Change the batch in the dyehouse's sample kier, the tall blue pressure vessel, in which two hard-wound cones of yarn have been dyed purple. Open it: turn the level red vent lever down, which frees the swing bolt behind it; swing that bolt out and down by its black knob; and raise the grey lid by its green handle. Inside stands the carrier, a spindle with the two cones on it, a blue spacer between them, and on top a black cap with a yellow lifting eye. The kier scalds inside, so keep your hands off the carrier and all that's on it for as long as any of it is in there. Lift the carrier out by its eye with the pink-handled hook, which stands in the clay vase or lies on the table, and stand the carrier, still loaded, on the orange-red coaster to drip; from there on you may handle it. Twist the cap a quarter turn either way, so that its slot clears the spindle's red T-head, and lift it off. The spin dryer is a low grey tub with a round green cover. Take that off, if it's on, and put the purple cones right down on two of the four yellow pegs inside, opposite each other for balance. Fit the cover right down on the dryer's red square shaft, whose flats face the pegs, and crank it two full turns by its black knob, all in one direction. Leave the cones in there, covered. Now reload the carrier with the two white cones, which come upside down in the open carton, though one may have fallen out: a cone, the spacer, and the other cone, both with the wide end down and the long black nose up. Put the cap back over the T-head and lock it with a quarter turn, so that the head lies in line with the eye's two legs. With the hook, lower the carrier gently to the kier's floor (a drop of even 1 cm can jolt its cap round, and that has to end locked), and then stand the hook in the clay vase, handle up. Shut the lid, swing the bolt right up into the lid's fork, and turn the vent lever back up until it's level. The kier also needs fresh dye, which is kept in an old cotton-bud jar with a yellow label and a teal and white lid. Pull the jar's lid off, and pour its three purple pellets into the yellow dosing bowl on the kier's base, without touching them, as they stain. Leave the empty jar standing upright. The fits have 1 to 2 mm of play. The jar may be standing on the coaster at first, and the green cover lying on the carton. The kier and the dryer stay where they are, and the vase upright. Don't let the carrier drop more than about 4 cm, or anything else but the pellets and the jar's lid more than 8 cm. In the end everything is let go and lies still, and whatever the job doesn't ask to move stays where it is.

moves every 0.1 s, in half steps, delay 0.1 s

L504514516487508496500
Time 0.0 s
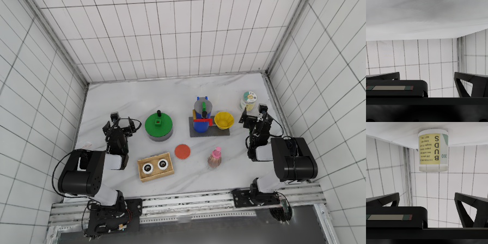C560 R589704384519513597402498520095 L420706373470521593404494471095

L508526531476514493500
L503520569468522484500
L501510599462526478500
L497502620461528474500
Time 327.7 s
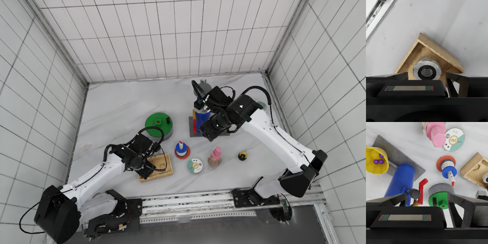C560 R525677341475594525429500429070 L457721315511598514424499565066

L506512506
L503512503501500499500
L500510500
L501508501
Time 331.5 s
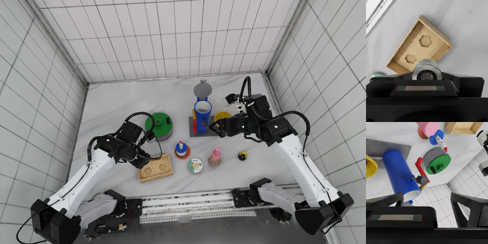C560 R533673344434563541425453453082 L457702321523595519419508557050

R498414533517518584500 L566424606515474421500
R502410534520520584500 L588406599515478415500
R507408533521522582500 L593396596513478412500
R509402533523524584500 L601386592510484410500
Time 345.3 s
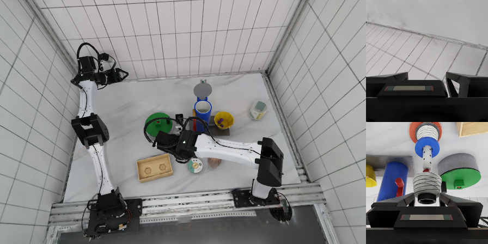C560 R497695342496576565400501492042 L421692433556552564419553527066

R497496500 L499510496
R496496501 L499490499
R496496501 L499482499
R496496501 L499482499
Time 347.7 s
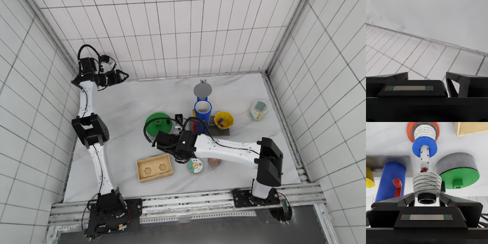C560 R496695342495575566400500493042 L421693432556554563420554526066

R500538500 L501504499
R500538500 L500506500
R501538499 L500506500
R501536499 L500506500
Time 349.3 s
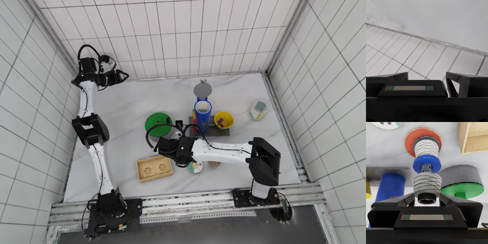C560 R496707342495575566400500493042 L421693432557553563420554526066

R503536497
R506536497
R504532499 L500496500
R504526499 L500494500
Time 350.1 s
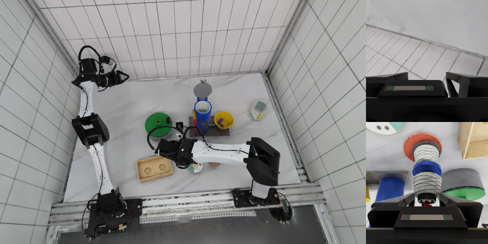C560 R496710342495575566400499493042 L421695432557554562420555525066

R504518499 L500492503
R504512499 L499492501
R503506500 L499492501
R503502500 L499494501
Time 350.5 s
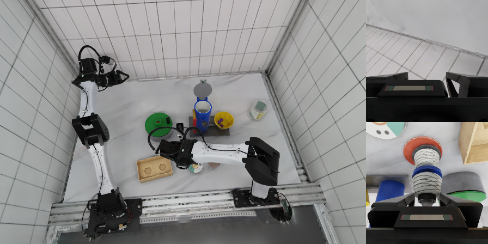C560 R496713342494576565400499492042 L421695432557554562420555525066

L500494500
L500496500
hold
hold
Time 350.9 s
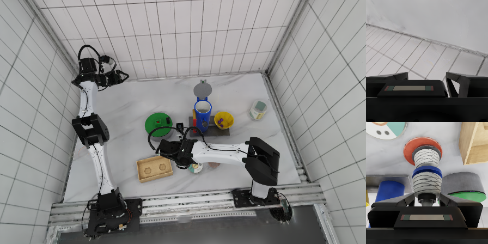C560 R496713342494576565400499492042 L421694432557554563420554526066

R503502500499500499517
R503502500499500499517
R503500500499500499511
hold
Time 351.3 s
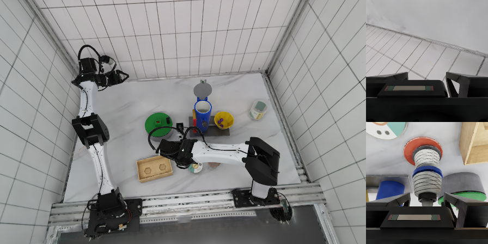C560 R496713342494576564400499492058 L421694432557554563420554526066

hold
hold
R504482487501500496500 L500494500
R507464476 L500494500
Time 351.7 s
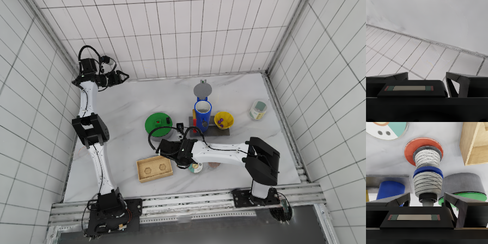C560 R497713341495577564400500492058 L421695432557554562420554526066

R510444459500498494500 L500494500
R509422446500498497500 L500494500
R533400459490490498500 L500494500
R560384478479484498500 L500494500
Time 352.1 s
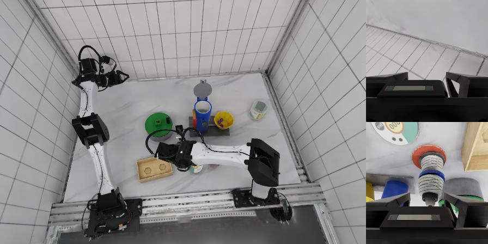C560 R498709336498579562401506489059 L421695432557554562420554526066

R591380501470478495500 L500494500
R606382514466472494500 L500494500
R619402513466466491500 L500494500
R623418506466462491500 L500494500
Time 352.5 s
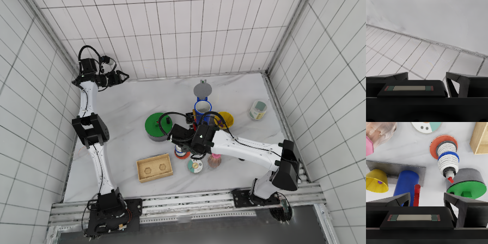C560 R512692338495586551402504482059 L421695432557554562420554526066

R629452495465458490500 L500494500
R632476486463456491500 L500494500
R629504478468456492500 L500496500
R625528473469456494500
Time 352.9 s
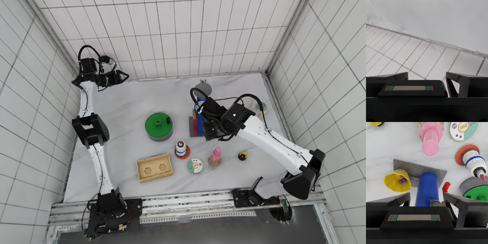C560 R535684342494593536404505471059 L421694432557554563420554526066

R612554469473456493500
R601566475477456494500
R591580473480456494500
R585586479483458494500
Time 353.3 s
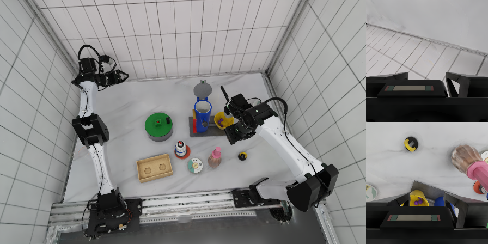C560 R557694338498598518409505459059 L421694432557554563420554526066

R574594481483462497500
R567602483483468497500
R537582489490476501500
R513564499497482503500
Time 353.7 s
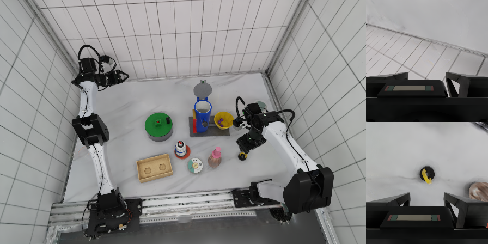C560 R573711332501600503414502449059 L421694432557554563420554526066

R494536506501488504500
R491522503501492504500
R490510501501494504500
R492506500500496506500
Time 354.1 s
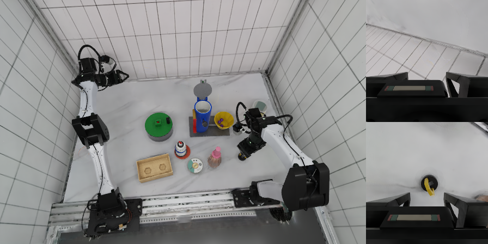C560 R574718332502600501417502445059 L421694432557554563420554526066

R492502500
R490502498
R490502498
R492500497
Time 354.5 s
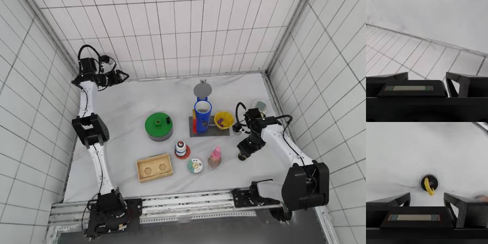C560 R574718332501600501417502444059 L421694432557554563420554526066

R492500497
R494500497
R497500497
hold
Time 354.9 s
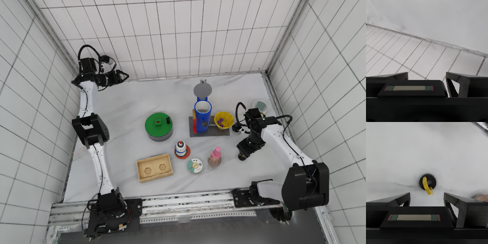C560 R573718332499600501418500443059 L421694432557554563420554526066

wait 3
R500506508504500499500
R497514517508500500500
R497536523508500500500
R497552525511502500500
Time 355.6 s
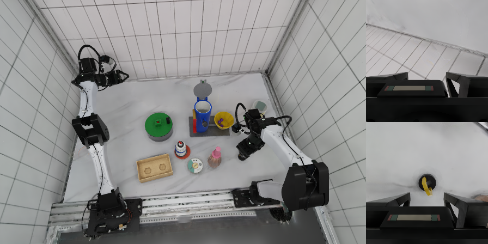C560 R573720332499600502418500443059 L421694432557554563420554526066

R497544523508502500500
R500540520508502500500
R500532520508502500500
R501536513
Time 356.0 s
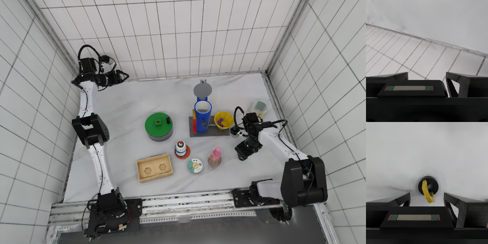C560 R573727333499600503418501443059 L421694432557554563420554526066

R500532508
R500526511
R500518508501500499500
R501514504
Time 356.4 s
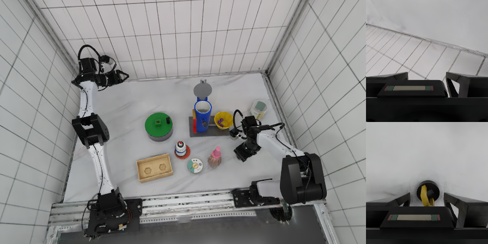C560 R573732333499600503418501443059 L421694432557554563420554526066

R503514497497502497500
R504514493496502499500
R504512493
R503508497
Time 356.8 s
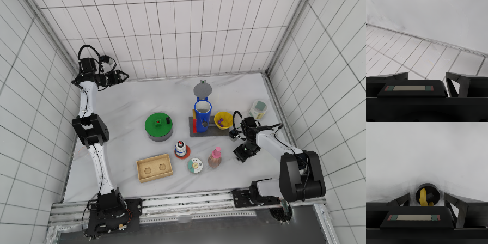C560 R573734332499600502418500443059 L421694432557554563420554526066

R500504500
R500502503
hold
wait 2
R501502501499500499475
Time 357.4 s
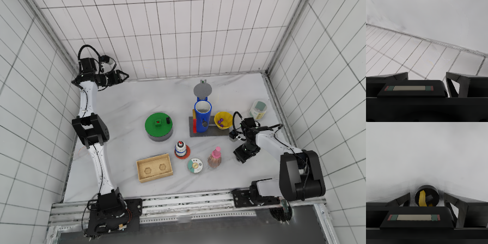C560 R573735332499600501418500443059 L421694432557554563420554526066

R501502501499500499475
R501500501499500499487
R501500501499500499495
R501500501499500499495
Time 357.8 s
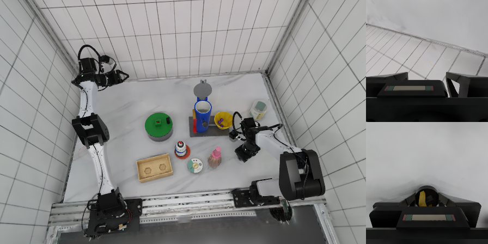C560 R573735332499600501418500443040 L421694432557554563420554526066

R501500501500500500495
R501500501501500499505
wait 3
R501482496499500499500
R504462490496500499500
R499440476496502499500
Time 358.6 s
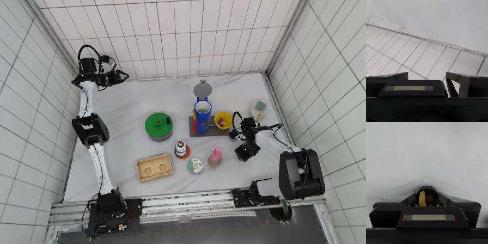C560 R573735331499600500418499443040 L421694432557554563420554526066

R495422463
R494436425493502498500
R496460392487504496500
R497472377485506496500
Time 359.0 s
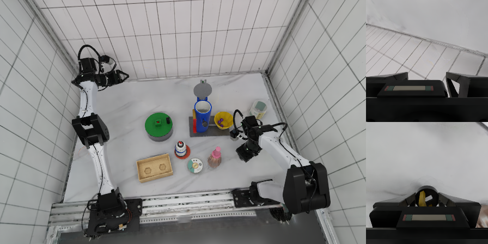C560 R572725328499600503418501443040 L421694432557554563420554526066

R499478373483508494500
R497474383486512494500
R494472388489514494500
R487466398493516496500
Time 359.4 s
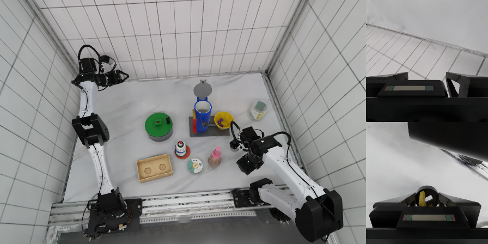C560 R569721312499600501419500441040 L421694432557554563420554526066

R481460409496520496500
R476458418497522497500
R468456427499526499500
R460456433499526501500
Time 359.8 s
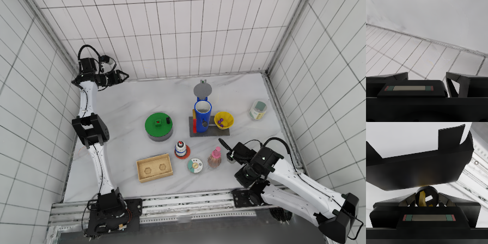C560 R563716298499600501422500438039 L421694432557554563420554526066

R453458437499528501500
R439456443499526504500
R426454447498524507500
R419452454497522508500
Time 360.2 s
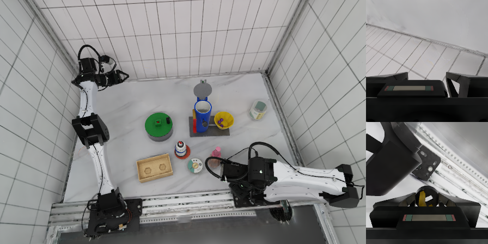C560 R555710288499600501422499437039 L421694432557554563420554526066

R414452458498518510500
R411454469498514507500
R411454475498510507500
R412454490499504504500
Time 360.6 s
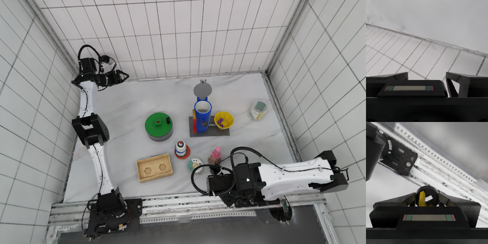C560 R542704281499600501420500441039 L421694432557554563420554526066

R414456500499496504500
R419456509500478503500
R428460515499460499500
R432462522500450497500
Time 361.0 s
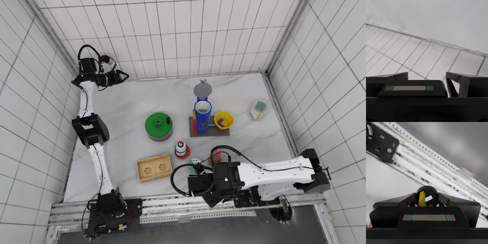C560 R526698281498600501422499438039 L421694432557554563420554526066

R432464527500444497500
R433468537500442497500
R436470546500440497500
R438476557500438500500
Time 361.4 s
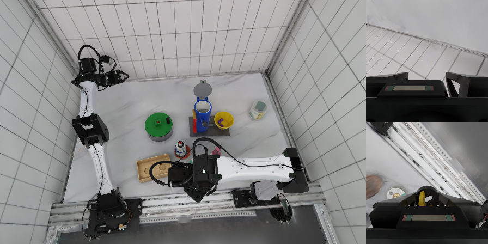C560 R513694286498600500438499421039 L421694432557554563420554526066

R443480564500438500500
R449484574501436501500
R454490579501436501500
R466494583501436501500
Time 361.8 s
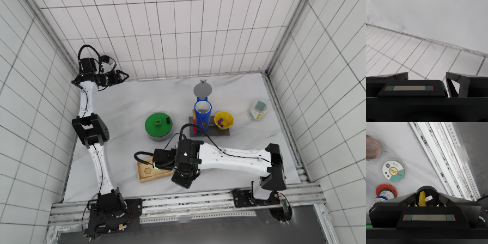C560 R501693298497600501461499408039 L421694432557554563420554526066

R472498586501436501500
R482500587503436500500
R486502589503436500500
R492506589501436499500
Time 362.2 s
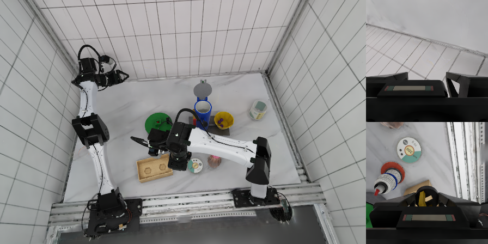C560 R496694313497600501486500401039 L421694432557554563420554526066

R496508590501436499500
R502510591501438499500
R504510588501438499500
R507510576501444499500
